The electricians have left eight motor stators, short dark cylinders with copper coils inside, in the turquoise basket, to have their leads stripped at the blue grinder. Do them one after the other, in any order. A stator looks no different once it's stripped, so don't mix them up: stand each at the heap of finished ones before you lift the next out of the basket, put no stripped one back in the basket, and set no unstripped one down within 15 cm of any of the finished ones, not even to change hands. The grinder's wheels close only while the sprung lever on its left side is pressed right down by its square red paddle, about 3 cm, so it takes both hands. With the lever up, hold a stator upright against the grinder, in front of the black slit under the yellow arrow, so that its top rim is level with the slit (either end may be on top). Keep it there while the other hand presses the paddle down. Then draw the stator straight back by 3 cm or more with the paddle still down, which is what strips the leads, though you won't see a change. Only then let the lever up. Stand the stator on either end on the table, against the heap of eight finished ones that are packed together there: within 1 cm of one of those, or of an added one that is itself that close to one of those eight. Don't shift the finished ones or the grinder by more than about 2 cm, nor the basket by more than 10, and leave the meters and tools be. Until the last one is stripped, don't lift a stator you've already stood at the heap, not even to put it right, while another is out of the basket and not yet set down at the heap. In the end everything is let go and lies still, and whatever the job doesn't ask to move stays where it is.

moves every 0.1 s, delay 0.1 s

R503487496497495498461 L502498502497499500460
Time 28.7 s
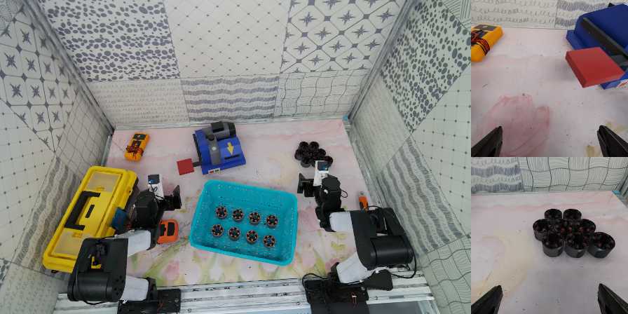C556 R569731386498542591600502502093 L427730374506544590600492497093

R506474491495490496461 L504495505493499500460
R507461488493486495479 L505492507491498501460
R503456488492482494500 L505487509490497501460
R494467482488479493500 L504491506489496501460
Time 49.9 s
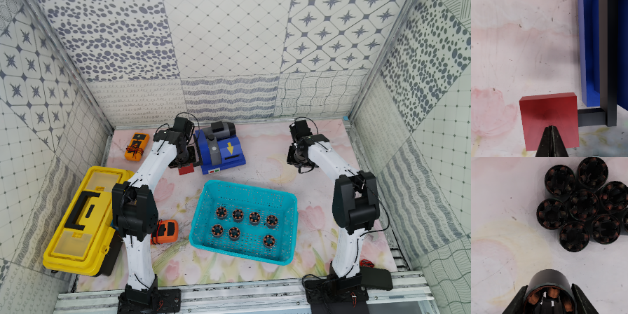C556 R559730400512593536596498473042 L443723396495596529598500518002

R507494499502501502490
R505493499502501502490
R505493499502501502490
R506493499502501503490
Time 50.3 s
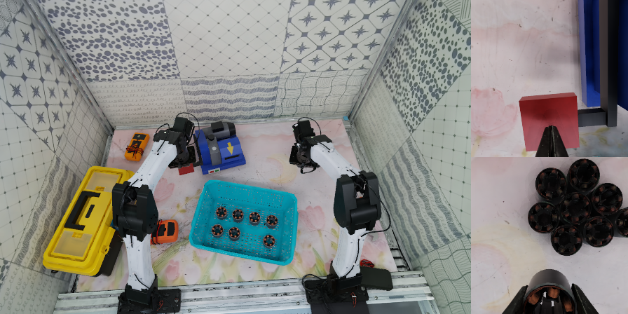C556 R561731401513592536596498471042 L443723396495596528598500518002

R506494499502501503490
R502494498502500502490
R498494497
R496493497502499502490
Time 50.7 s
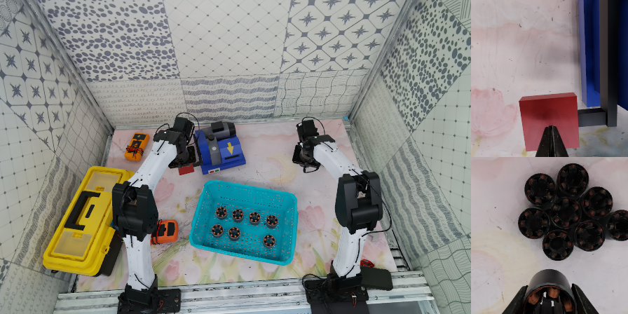C556 R564731401514592536595498468042 L443723396495596528598500518002

R497492497
R497492497
R497491497
R497493498
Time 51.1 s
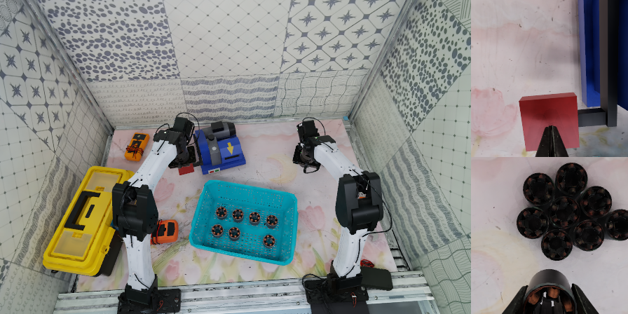C556 R564731401513592537595499468042 L443723396495596528598500518002

R497496499
R498500499
R499502499
R499502499
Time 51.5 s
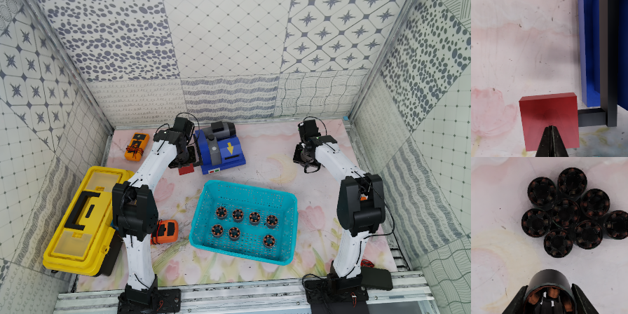C556 R564729401512592538595501469042 L443723396495596528598500518002

hold
hold
R497512499
R494524498
R495531499
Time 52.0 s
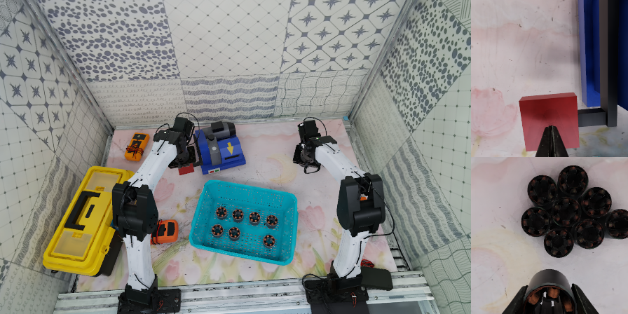C556 R564730400512592538595501469042 L443723396495596528598500518002

R496530502
R498527506
R499522507
R500524506
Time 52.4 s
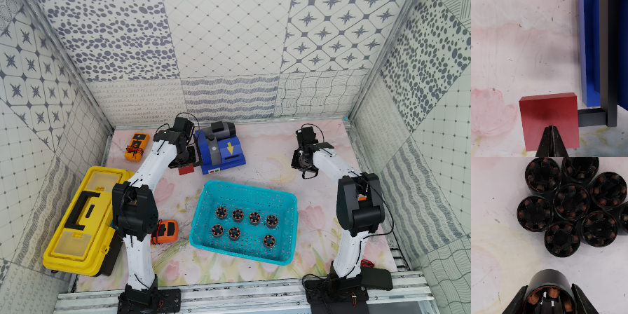C556 R563736399511591539595501470042 L443723396495596528598500518002

R501523505
R501524503
R502524502
R502524502
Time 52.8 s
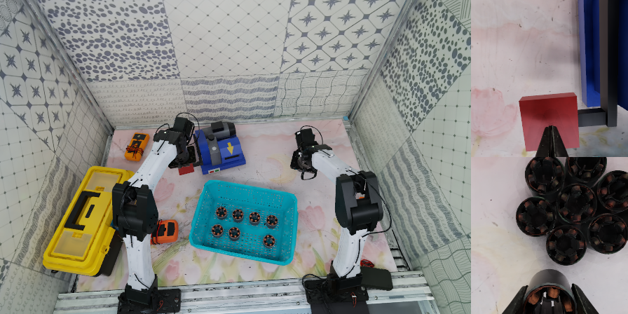C556 R563739401511591540595502470042 L443723396495596528598500518002

R503523502
R503524502
R503521501
R502518500
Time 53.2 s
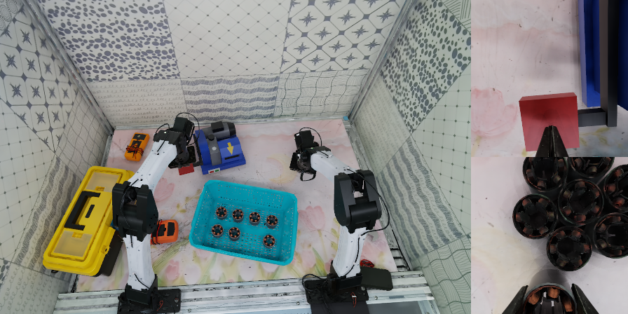C556 R563742401511591540595502470042 L443723396495596528598500518002

R502515500
R502515499
R502515499497500500490
R502515499497500500490
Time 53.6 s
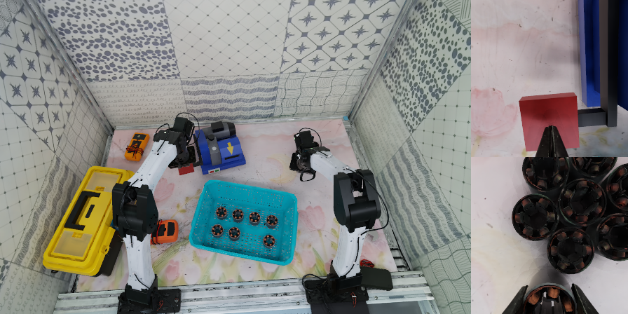C556 R563743402511591540595502470042 L443723396495596528598500518002

R501513498497500500490
R501508498
R501502500
hold
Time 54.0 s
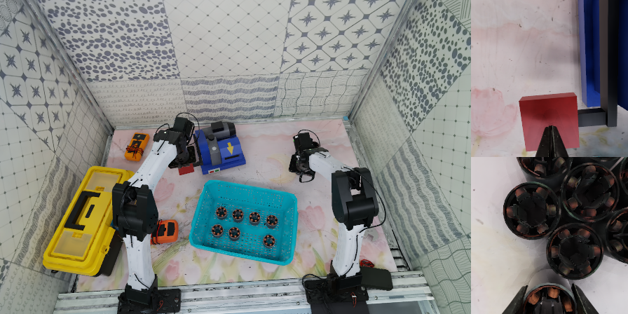C556 R562746401511592538595501470042 L443723396495596528598500518002

hold
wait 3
R500500500500500500522
R500500500500500500522
R500500500500500499515
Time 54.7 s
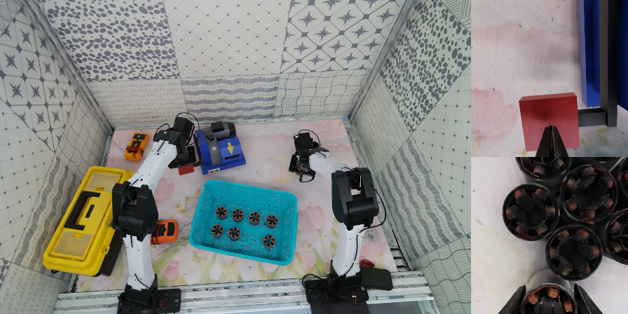C556 R563746401511592538595501470055 L443723396495596528598500518002

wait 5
R501491499
R501482499
R499469497499499500500
R496457496500498500500
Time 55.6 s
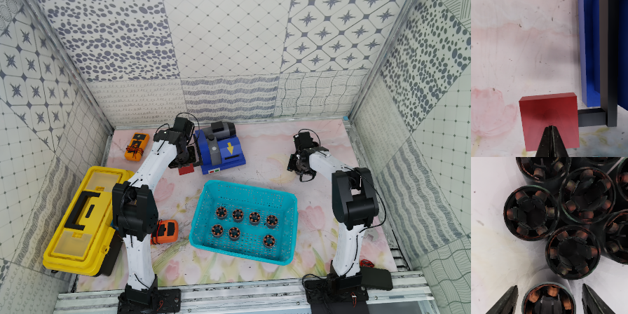C556 R563745401511592538595501470063 L443723396495596528598500518002

R489452488501492500500
R483449482501487500500
R475452477501483500500
R470458473499481500500
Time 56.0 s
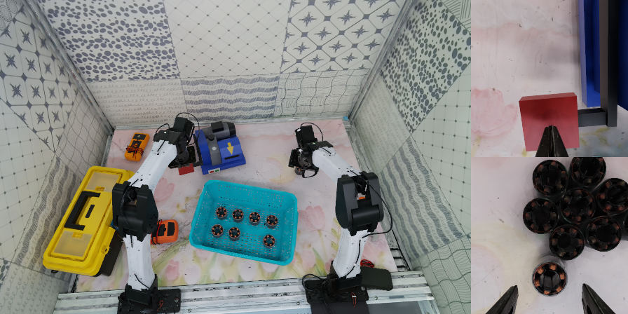C556 R561733400510591539597500476063 L443723396495596528598500518002

R468464470498480501500
R469468467498479501500
R470471464498479501500
R470474461498479501500
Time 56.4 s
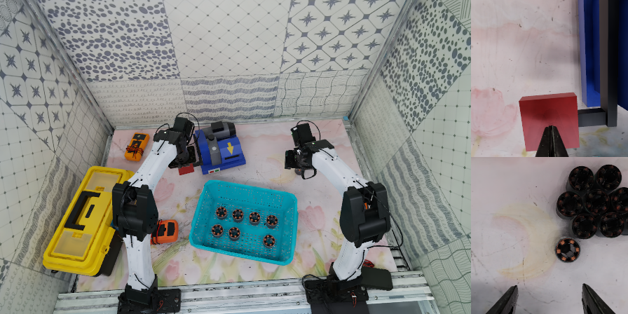C556 R553723393503591541600499494063 L443723396495596528598500518002

R469479458498479501500
R469482457497480500500
R470486456497480500500
R470488456498480501500
